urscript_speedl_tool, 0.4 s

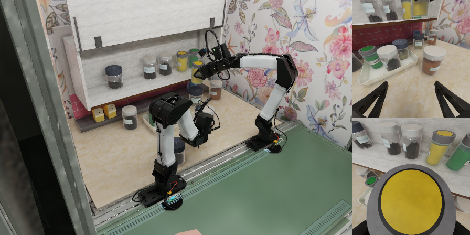R 127 600 1368, -67 52 53, 62 0 79, 68. L 97 749 1110, -8 24 97, 100 4 7, 91. Camera 866, 0 54 84, 100 0 0

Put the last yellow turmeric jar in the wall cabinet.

speedl(in_tool([0.034, 0.077, 0.005, 0.00, 0.00, 0.01]), a=5) # right
rq_move(123) # right
speedl(in_tool([-0.061, 0.109, 0.013, -0.08, 0.04, 0.03]), a=5) # left
rq_move(0) # left
